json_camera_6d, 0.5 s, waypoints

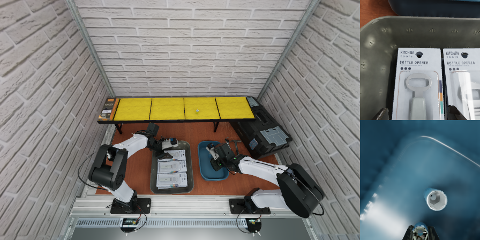R 202 253 896, -27 23 94, 84 -43 34, 16. L -57 195 876, 65 45 61, 6 77 -64, 57. Camera 886, 1 -63 -78
{"right": {"position": [0.202, 0.253, 0.896], "rotation": [-0.479, -0.874, 0.075, 0.836, -0.428, 0.344], "gripper": 0.016}, "left": {"position": [-0.057, 0.195, 0.876], "rotation": [0.754, -0.452, -0.476, 0.058, 0.768, -0.638], "gripper": 0.057}}

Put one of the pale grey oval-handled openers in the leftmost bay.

{"right": {"position": [0.202, 0.253, 0.896], "rotation": [-0.480, -0.874, 0.076, 0.835, -0.428, 0.345], "gripper": 0.012}, "left": {"position": [-0.057, 0.206, 0.892], "rotation": [0.752, -0.452, -0.480, 0.057, 0.770, -0.636], "gripper": 0.058}}
